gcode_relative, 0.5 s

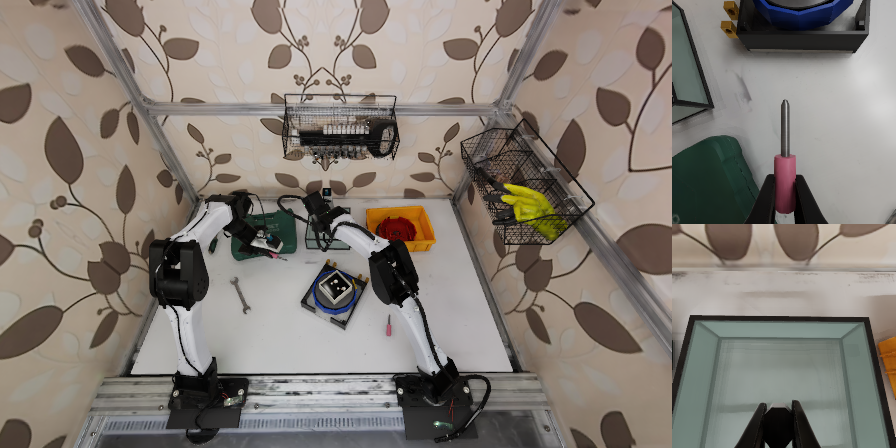R 535 -16 97, 68 -6 -73, -6 -100 3, 20. L 383 174 113, -9 -53 -85, -91 40 -14, 14. Camera -121 -35 885, 63 -1 -78, -1 -100 0

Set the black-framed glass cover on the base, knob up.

T1 G91 G1 X-71.5 Y-0.7 Z58.6 A0.2 B0.4 C20.2 S7.9
T2 G91 G1 X0.0 Y0.0 Z0.0 A0.0 B0.0 C0.0 S11.8
